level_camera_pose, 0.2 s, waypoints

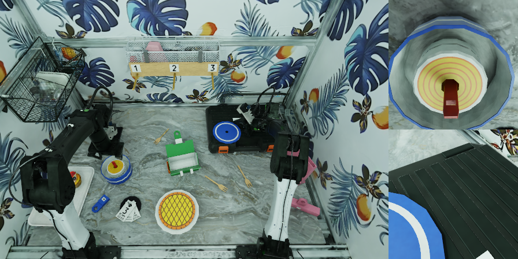R 203 814 695, -76 44 48, 52 -3 85, 0. L -345 772 475, 1 100 0, 100 -1 -3, 81. Camera 898, 0 78 63, 100 0 0
R551703424424544548552497585000 L414693369501600500600499497081

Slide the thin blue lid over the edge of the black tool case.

R547704421422543547551498586000 L414693369501600500600499497082
